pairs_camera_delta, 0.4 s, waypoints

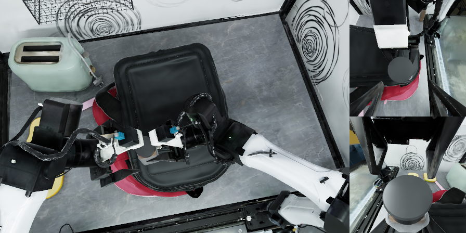R -66 90 673, -90 35 25, -27 -91 32, 46. L -102 85 600, 70 10 71, 23 91 -35, 82. Camera 894, 0 -33 -95

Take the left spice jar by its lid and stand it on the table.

R: position x=-1 y=+0 z=+1 rotation rx=-0.2 ry=+0.1 rz=+0.1 grip=-13 | L: position x=+30 y=-12 z=+18 rotation rx=+1.1 ry=-1.4 rz=-2.5 grip=-45
